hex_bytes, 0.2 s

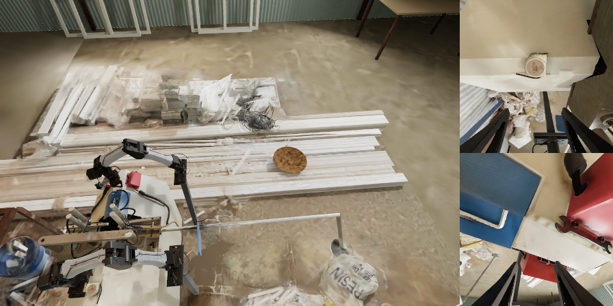R -752 1384 815, 12 99 7, -55 1 84, 56. L -688 1286 192, 3 100 -2, -7 3 100, 81. Camera 1414, 0 79 61, 100 0 0

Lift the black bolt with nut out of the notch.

79A89680281E7D39B45B380080080080080080020F
